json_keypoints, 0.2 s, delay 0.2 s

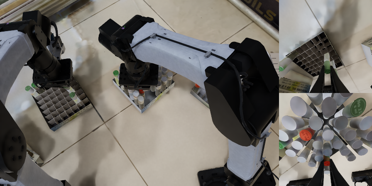R 288 -16 88, -1 -2 -100, -21 -98 2, 15. L 342 212 89, 2 -3 -100, -7 -100 3, 15. Camera 6 0 705, 40 -1 -92, -15 -99 -5
{"right": {"points": [289.4, -13.6, 208.0, 291.8, 0.8, 87.6, 284.3, -33.3, 88.4]}, "left": {"points": [339.6, 215.9, 208.9, 340.4, 194.4, 89.5, 342.9, 229.3, 88.4]}}

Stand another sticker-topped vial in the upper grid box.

{"right": {"points": [289.5, -13.7, 208.0, 291.2, -2.4, 87.7, 285.1, -30.5, 88.4]}, "left": {"points": [337.0, 213.7, 207.7, 336.0, 196.6, 88.0, 337.9, 226.9, 87.5]}}
